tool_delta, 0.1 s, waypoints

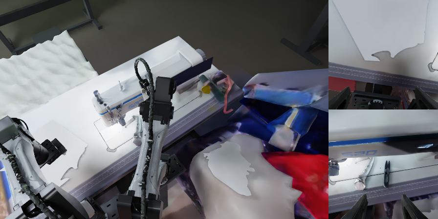R -58 669 425, -22 81 54, 90 -5 44, 51. L -410 712 240, -6 99 9, 66 -3 75, 93. Camera 862, -2 84 54, 100 2 0

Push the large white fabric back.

R472503517501503499493 L482498538501495496500
